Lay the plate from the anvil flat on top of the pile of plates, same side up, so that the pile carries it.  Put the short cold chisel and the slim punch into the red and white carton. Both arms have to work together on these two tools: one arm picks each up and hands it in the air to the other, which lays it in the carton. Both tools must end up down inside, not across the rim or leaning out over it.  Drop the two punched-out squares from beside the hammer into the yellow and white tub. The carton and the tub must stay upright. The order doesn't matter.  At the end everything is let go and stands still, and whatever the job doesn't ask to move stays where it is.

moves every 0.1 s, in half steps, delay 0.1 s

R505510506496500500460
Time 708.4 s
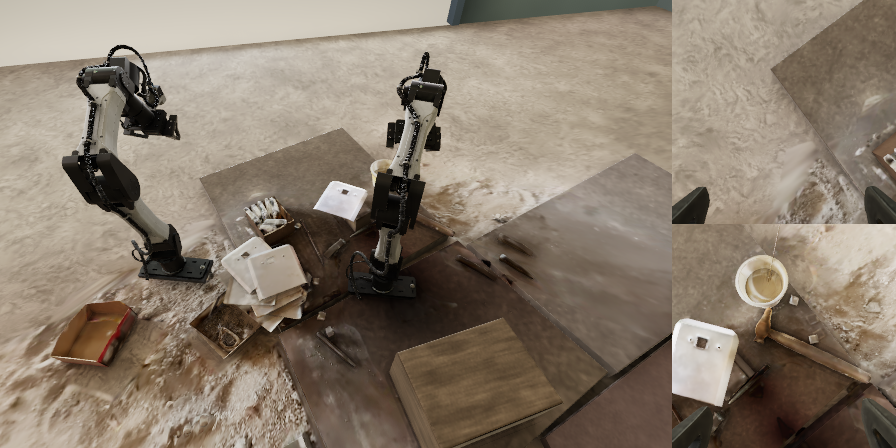C549 R554646448504588548599501489094 L370650464504589545600500493094

R509520513492502501460
R520544524482502502463
R529564533476504502483
R527558532478504502492
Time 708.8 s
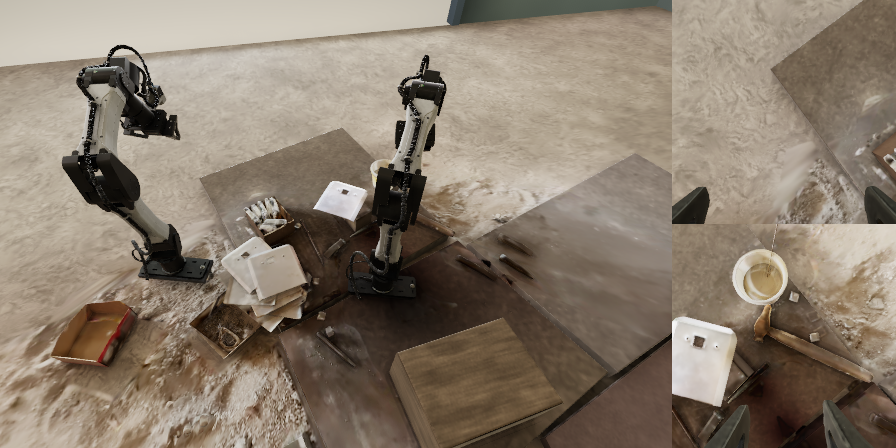C549 R555650450503590543599502489043 L370650464504589545600500493094

R531562529478504500500
R535564527478504500500
R539572531476504500500
R539580529474504500500
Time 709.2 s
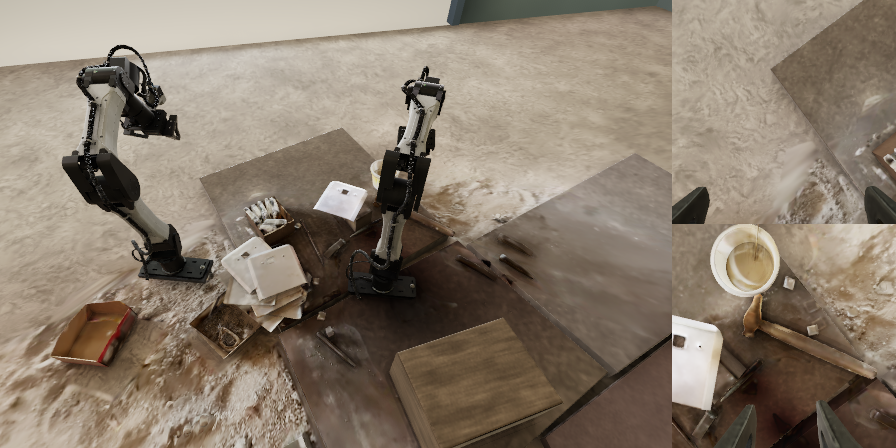C549 R559661455502595530599502487039 L370650464504589545600500493094

R536584525474502500500
R536582521474502500500
R536584515472502503500
R535588511472502503500
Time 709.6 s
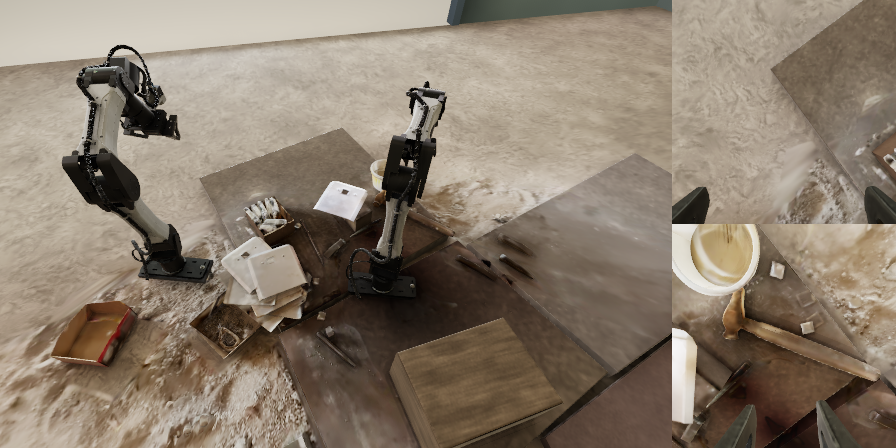C549 R563674460501599516599502485039 L370650464504589545600500493094

R533586507472500503500
R530586501472500503500
R528590495470500503500
R528588493470500503500
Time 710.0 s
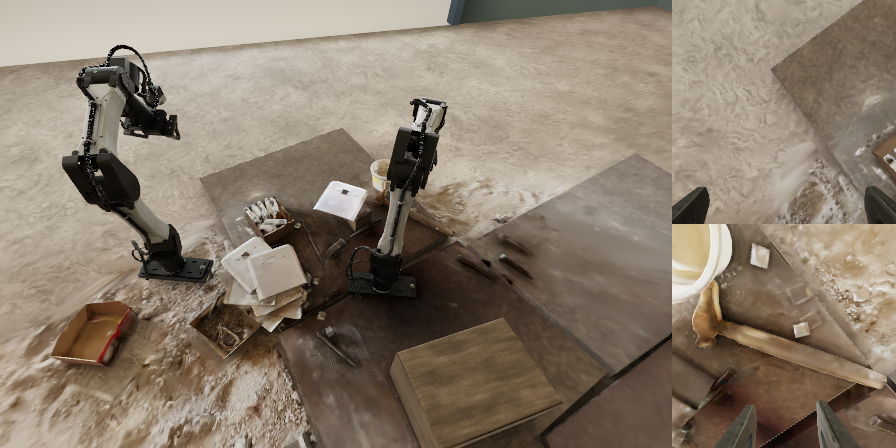C549 R568688462499600502599501484039 L370650464504589545600500493094

R521564490478500502500
R517554486480500502500
R515544485482498504500
R512548483480498504500
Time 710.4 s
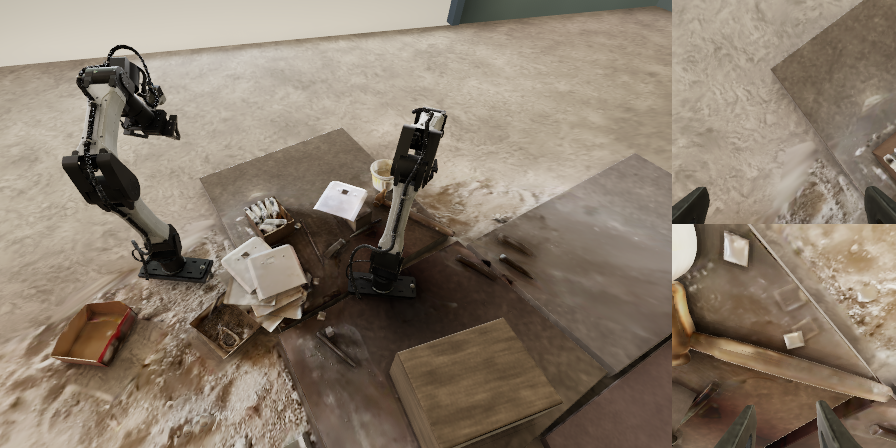C549 R571698462498600493599500483039 L370650464504589545600500493094

R510548483480498504500
R510540483482500504500
R508530483484500503500
R506526483486500503500
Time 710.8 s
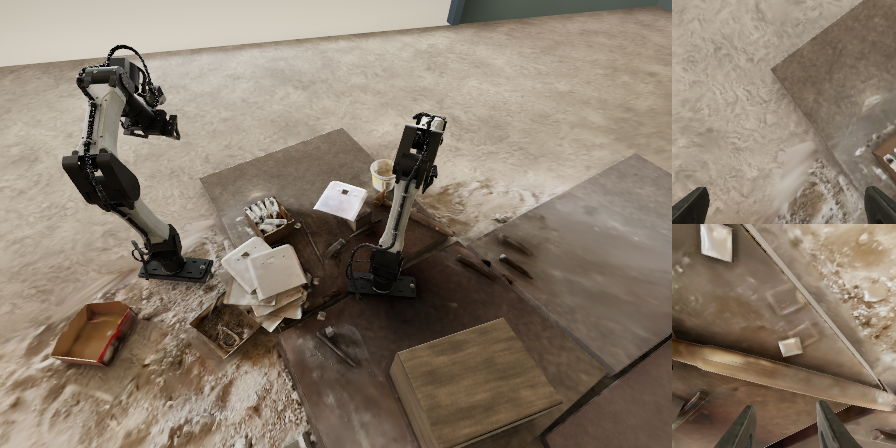C549 R572704462497599486599501483039 L370650464504589545600500493094

R506524483486500503500
R507524485488498503500
R506524483486498503500
R506522483488500503500
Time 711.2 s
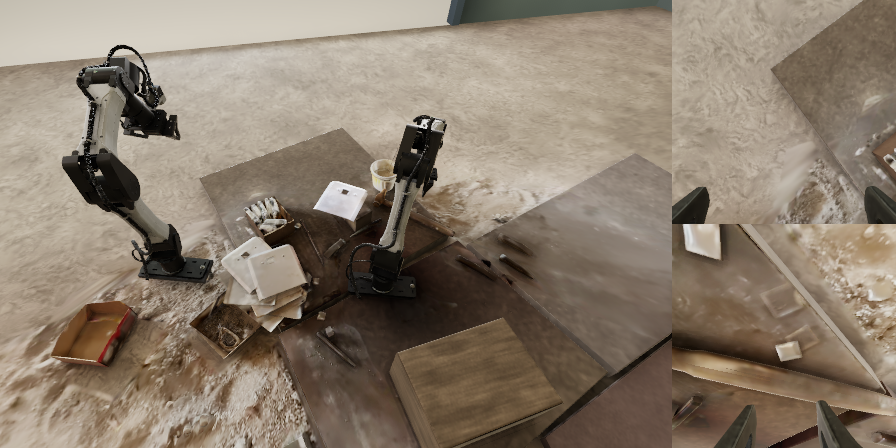C549 R572707461496599483599501483039 L370650464504589545600500493094

R505516484488500503500
R505510486490500503500
R503508486490500503500
R503506486490500503500
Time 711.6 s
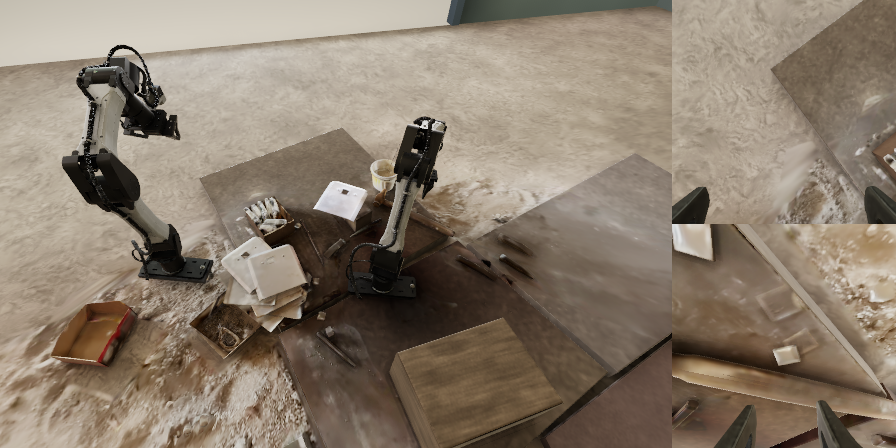C549 R573708461496598482599501483039 L370650464504589545600500493094

R503506486492500503500
R501504488492500503500
R499498488494498501500
R497496490
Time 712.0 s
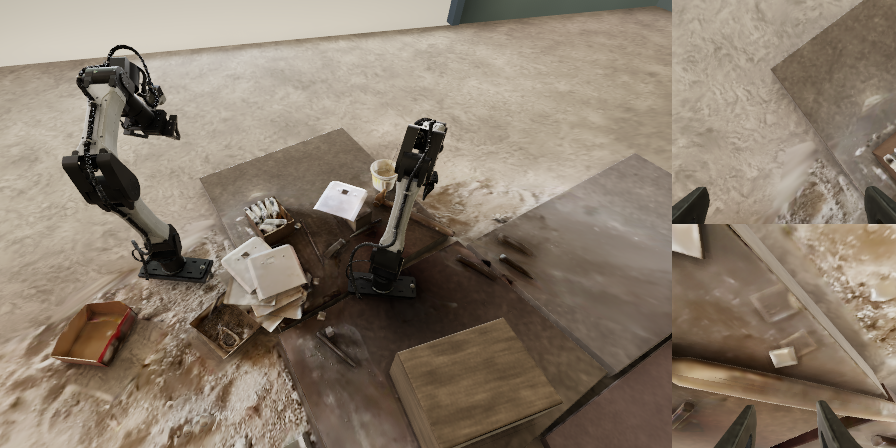C549 R573710460496598480598501483039 L370650464504589545600500493094

R497494492
R495496494
R498496498
hold
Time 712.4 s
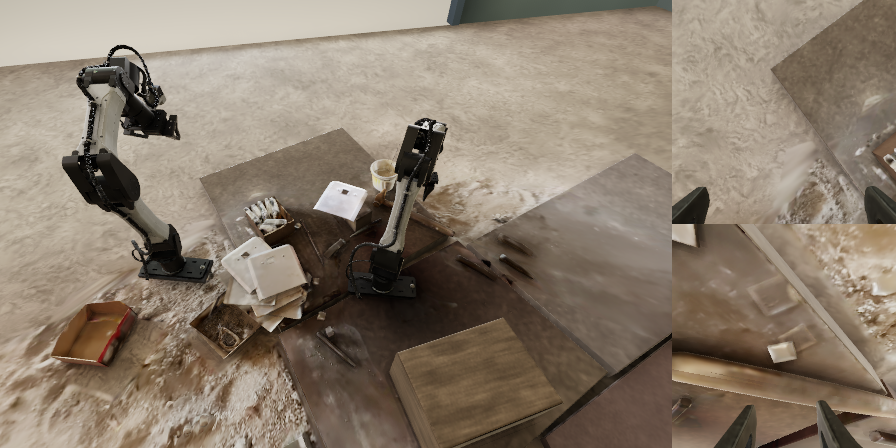C549 R573710459496597478599501483039 L370650464504589545600500493094

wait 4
R500508502500502500500
R502518500
R500536502498506502500
R500550502498508502500
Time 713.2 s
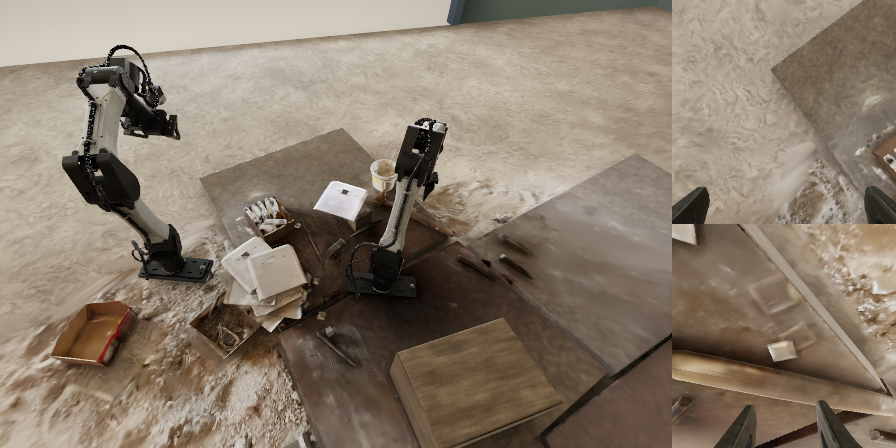C549 R573710459496597477599501483039 L370650464504589545600500493094

R500550502500510500500
R500550502502510500500
R500546502502510500500
R502546504502510500500
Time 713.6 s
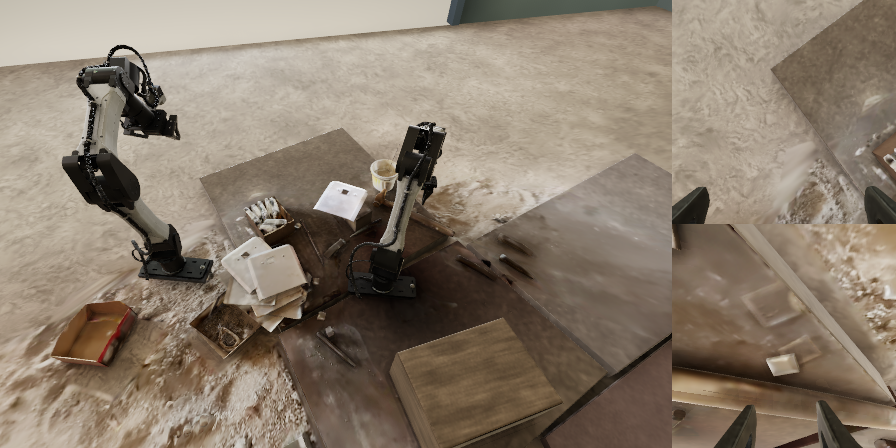C549 R573714459495597476598501483039 L370650464504589545600500493094

R500540502502510500500
R500536500502508500500
R500534500502508500500
R500538500502508500500
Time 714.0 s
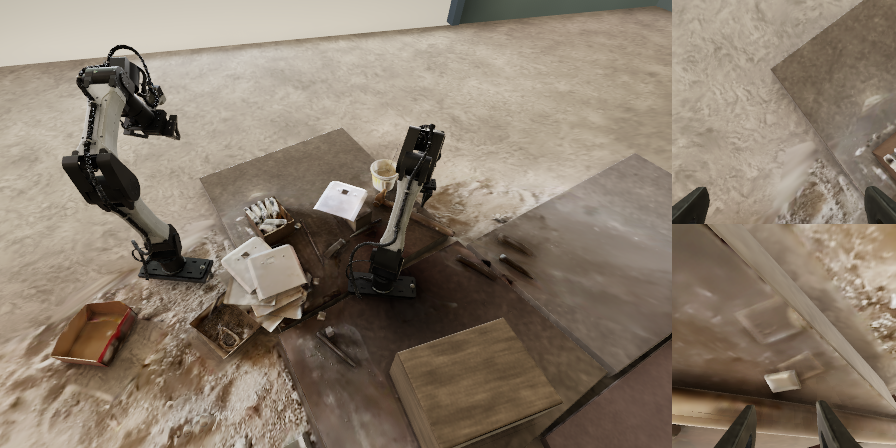C549 R574718460495597476598501482039 L370650464504589545600500493094

R500536498502508500500
R498534496502508502500
R500530498502508500500
R498528500502508500500
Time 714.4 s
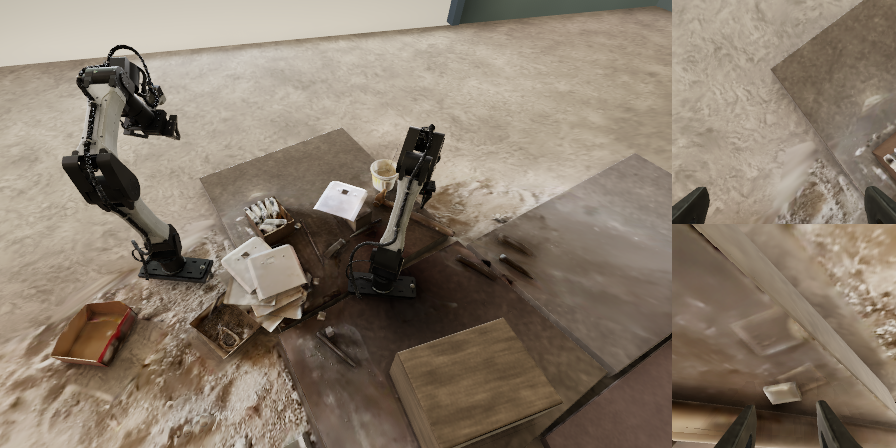C549 R574720460495597476598501482039 L370650464504589545600500493094

R498526498502508500500
R496524496500508502495
R496522496500508502495
R496520496500506502500
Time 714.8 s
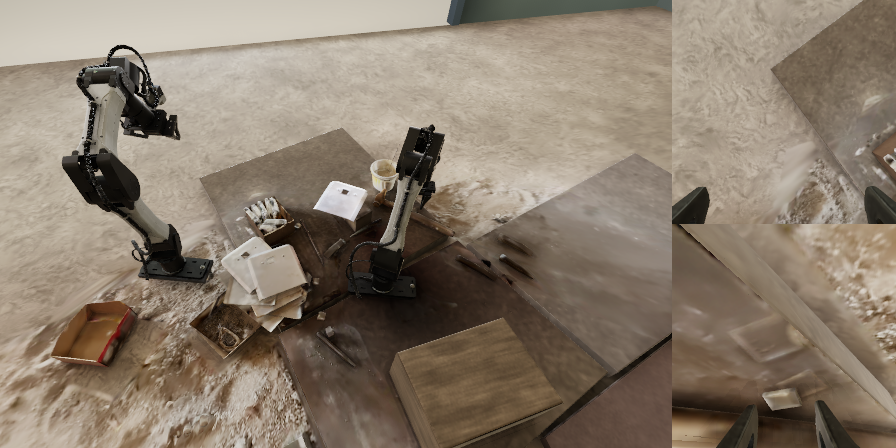C549 R574721460495597476598501481036 L370650464504589545600500493094

R496518496502506502500
R498518498502506500500
R498516498502506500500
R500508502502506500466
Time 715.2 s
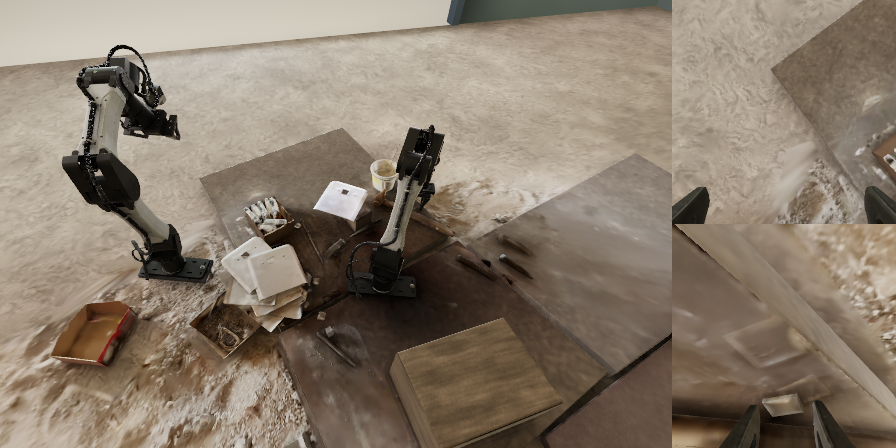C549 R573722459495597476598500480034 L370650464504589545600500493094

R500504502502504500466
R500502502500502500477
R502502502500502500477
R502502502500500500477
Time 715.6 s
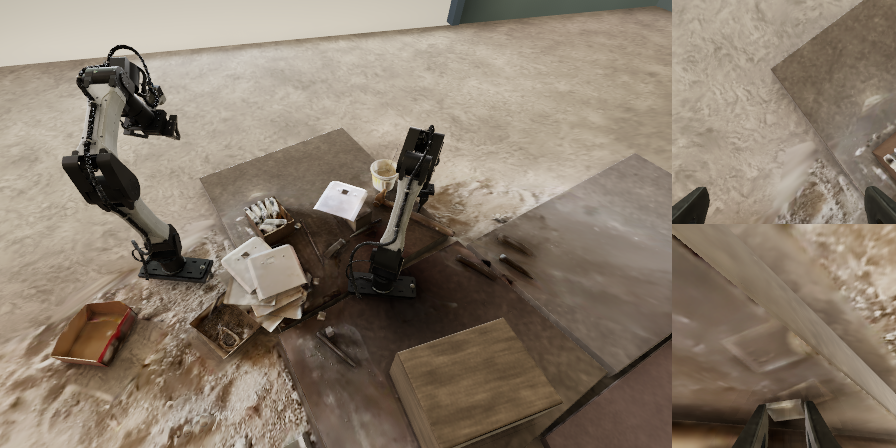C549 R573723459494597476598500479024 L370650464504589545600500493094

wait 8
R502492502502500500490
R502482502506500499490
R499456506512506497490
R495432511518510496490
R488406519526520494490
R481386530532528495490
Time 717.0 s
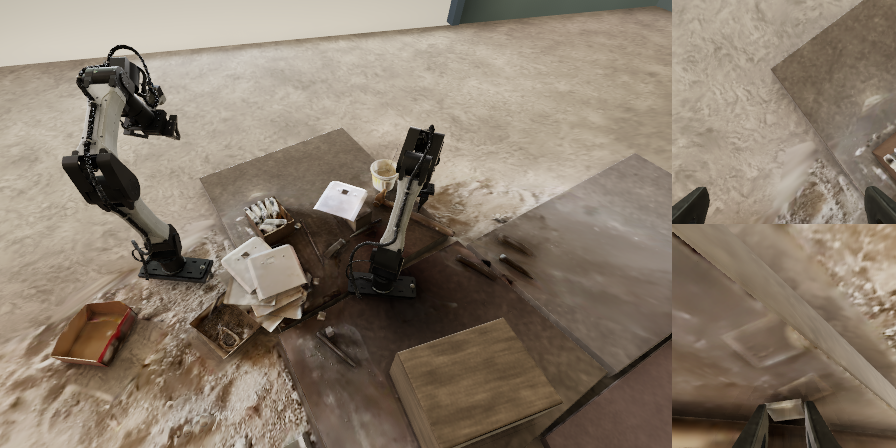C549 R573721460494597478597500476024 L370650464504589545600500493094

R473380535536534497490
R467384537534538499490
R463388538534542499490
R458388542534542499490
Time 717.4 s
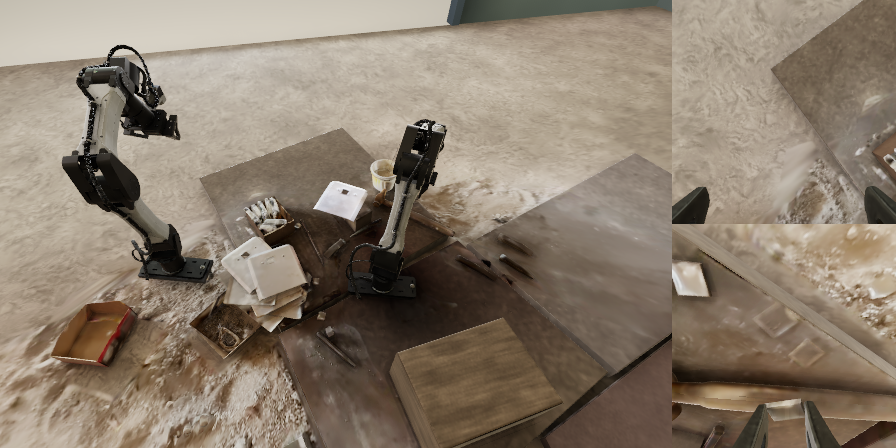C549 R572708464495600494591502459024 L370650464504589545600500493094

R451392555536542501490
R448400565536544501490
R443420576534546501490
R440436586534548501490
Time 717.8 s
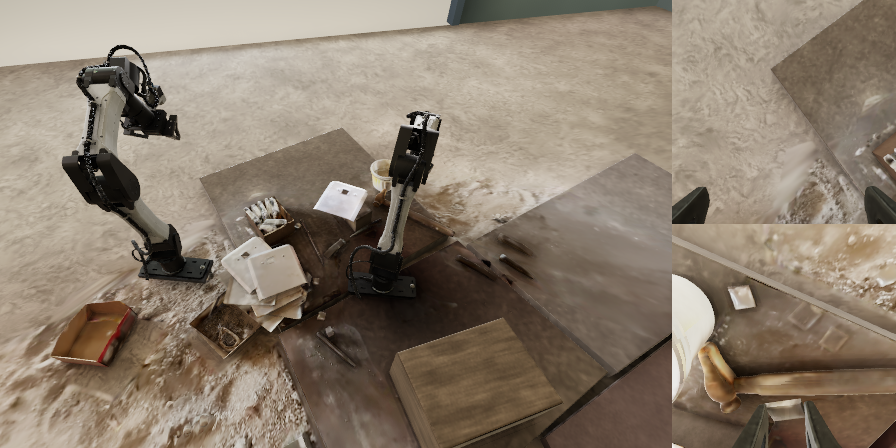C549 R565700469495600505580507441024 L370650464504589545600500493094

R454444572530536499490
R457452580530536499490
R456460586530538499490
R461464580528532499490
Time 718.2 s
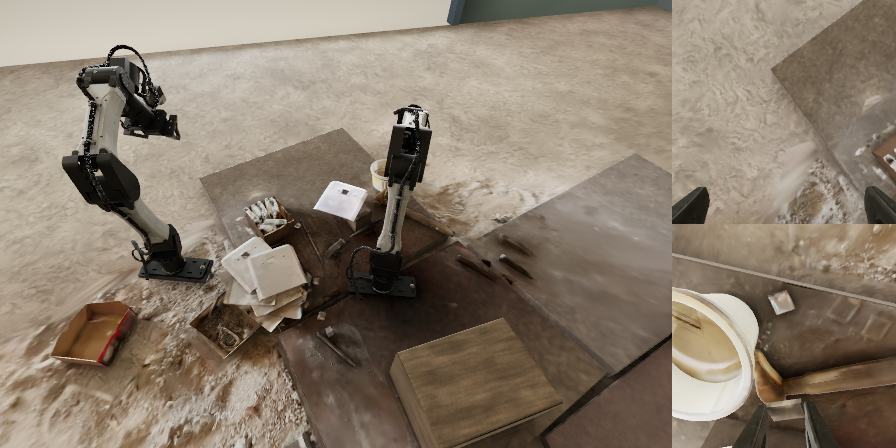C549 R557697477496599512567512427024 L370650464504589545600500493094

R458486584524530498490
R460504584518532498490
R473502573516526497490
R478498562516520495490
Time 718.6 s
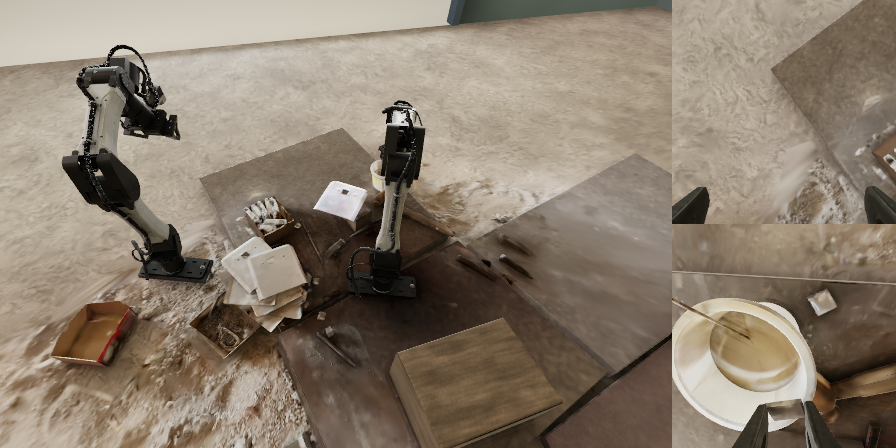C549 R550699485497598518556516419024 L370650464504589545600500493094

R487490553516516495490
R494480549515510493490
R496478543515504493490
R497476534513500493515
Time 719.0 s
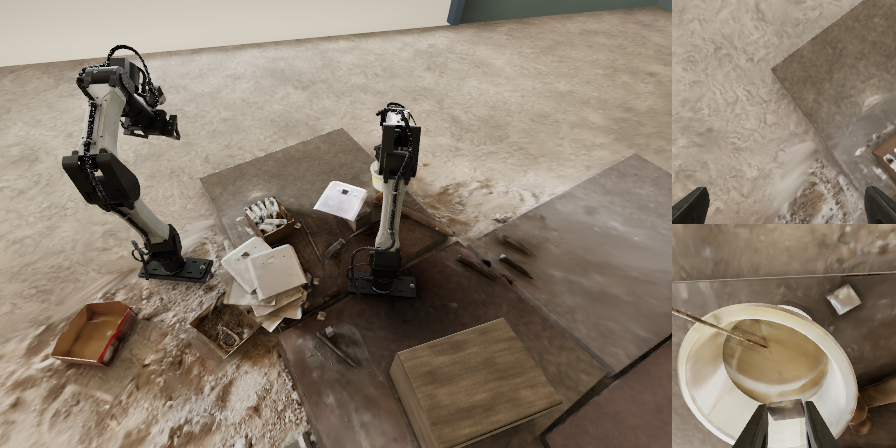C549 R547702489498598518549517414024 L370650464504589545600500493094

R499474530513500493515
R499474528513498493513
R499474528513498493500
R498476526512498495500
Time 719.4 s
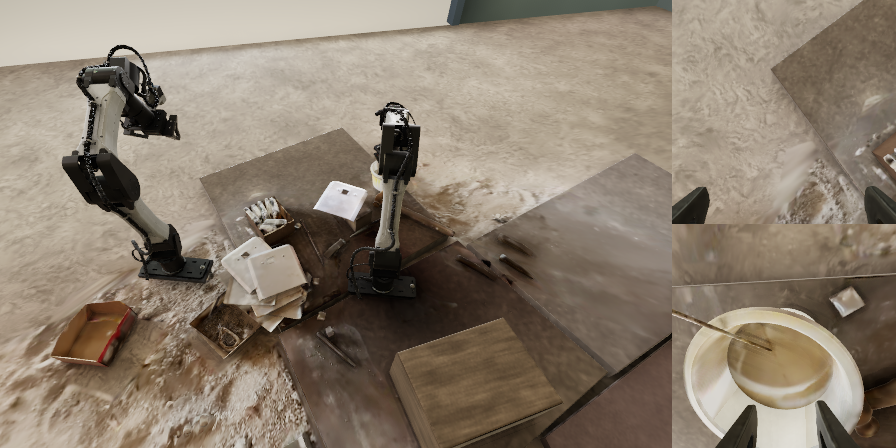C549 R547702490500598520548518414038 L370650464504589545600500493094

R500480518508498497500
R505486508504504502500
R506492499500508504500
R511492493499518512500
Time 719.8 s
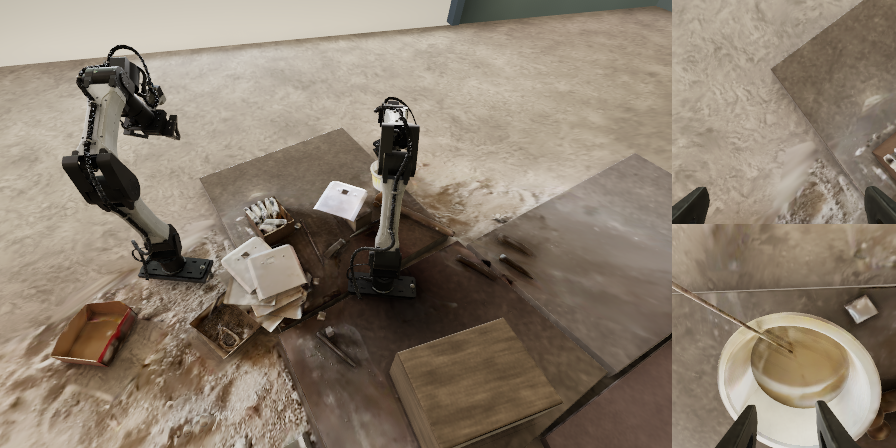C549 R547699493501597524548521415038 L370650464504589545600500493094

R517486488498526518500
R520484482496534526500
R528482473493542533500
R531488467489546537500
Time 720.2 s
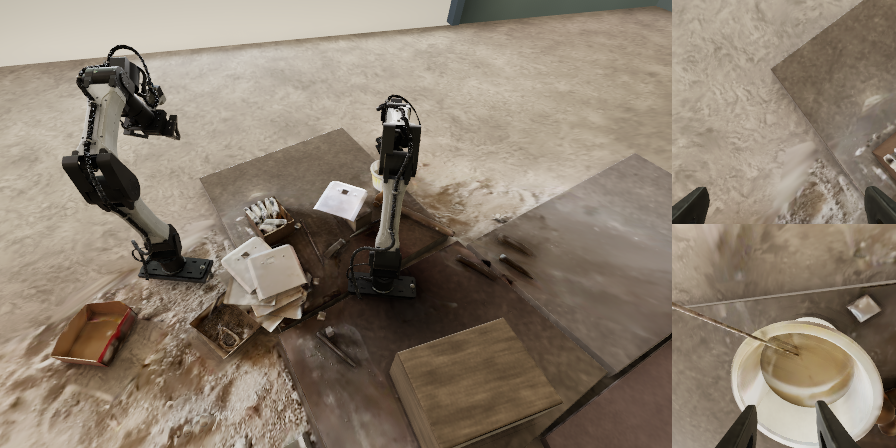C549 R549697495499596527537526411038 L370650464504589545600500493094

R531490461488546539500
R530498457486544541500
R532504453484544542500
R534508451484544544500
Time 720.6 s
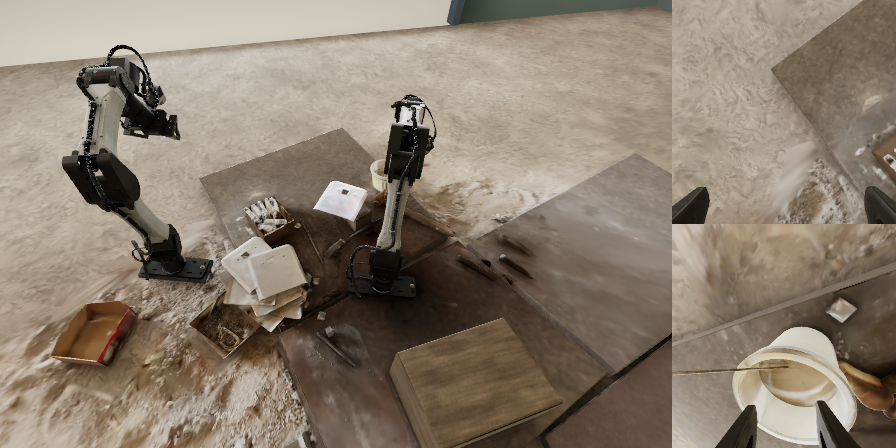C549 R557694492492596527512528405038 L370650464504589545600500493094

R534508453484544544500
R530514455482544546500
R524520458482542546500
R511538463480542546500
